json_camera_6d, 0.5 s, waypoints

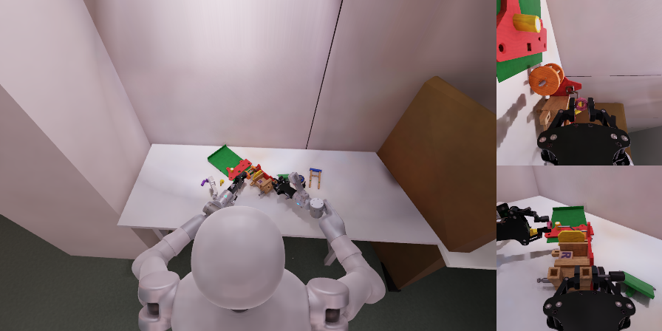R 142 90 1253, -65 -42 63, 74 -52 42, 18. L -21 52 1268, 56 -63 54, 2 -64 -77, 20. Camera 1109, -1 -63 -78
{"right": {"position": [0.142, 0.090, 1.253], "rotation": [-0.149, -0.744, -0.651, 0.741, -0.520, 0.425], "gripper": 0.018}, "left": {"position": [-0.021, 0.052, 1.268], "rotation": [-0.829, -0.439, 0.348, 0.015, -0.638, -0.770], "gripper": 0.020}}

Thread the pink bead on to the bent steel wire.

{"right": {"position": [0.142, 0.091, 1.253], "rotation": [-0.148, -0.745, -0.651, 0.741, -0.519, 0.426], "gripper": 0.004}, "left": {"position": [-0.015, 0.052, 1.274], "rotation": [-0.838, -0.411, 0.358, -0.014, -0.641, -0.767], "gripper": 0.008}}
